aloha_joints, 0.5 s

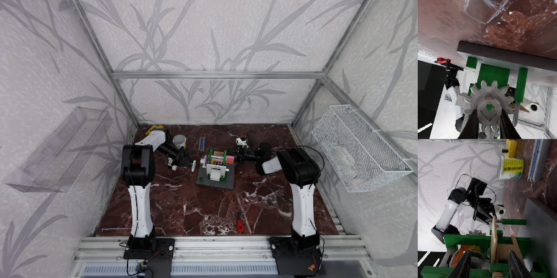R joints 12 132 59 75 -70 90, 416 -55 114, 14 99 1, 4 1 -100, 44. L joints -2 131 100 -83 55 -77, 361 152 99, -27 -81 -53, 96 -18 -21, 23. Camera -51 61 800, 64 -1 -77, -1 -100 0
[-0.037, 2.288, 1.752, -1.441, 0.957, -1.339, 0.24, 0.215, 2.304, 1.034, 1.307, -1.224, 1.575, 0.46]

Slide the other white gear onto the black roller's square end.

[-0.098, 2.282, 1.721, -1.389, 1.040, -1.467, 0.13, 0.215, 2.304, 1.034, 1.307, -1.224, 1.575, 0.47]
